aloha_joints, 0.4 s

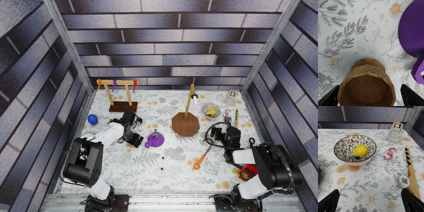R joints 3 89 19 47 9 1, 380 -309 76, 91 -10 -40, -9 -99 4, 94. L joints -15 93 56 -39 4 14, 310 208 45, 21 -12 -97, -50 -86 0, 89. Camera -120 59 893, 63 0 -78, 0 -100 0
[-0.270, 1.619, 0.983, -0.687, 0.069, 0.252, 0.95, 0.061, 1.559, 0.336, 0.814, 0.161, 0.022, 1.00]

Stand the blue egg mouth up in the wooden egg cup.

[-0.260, 1.561, 1.023, -0.795, 0.070, 0.258, 0.95, 0.061, 1.559, 0.336, 0.814, 0.161, 0.022, 1.00]
